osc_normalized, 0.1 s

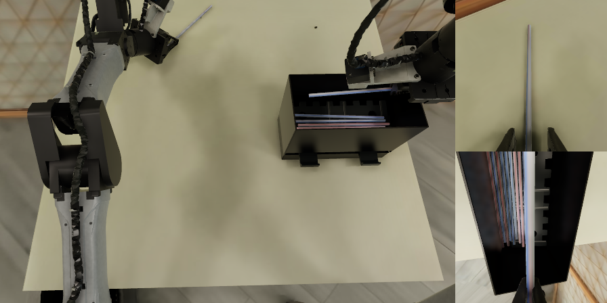R 381 -256 216, 20 -2 -98, 98 -2 20, 6. L 671 147 23, 61 -53 -59, -65 -76 2, 30. Camera 101 44 654, 38 -4 -92, -5 -100 2

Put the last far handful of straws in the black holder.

[0.000, 0.000, 0.000, 0.000, 0.000, 0.000, 0.94, -0.004, -0.001, -0.021, 0.000, 0.000, 0.000, 0.34]
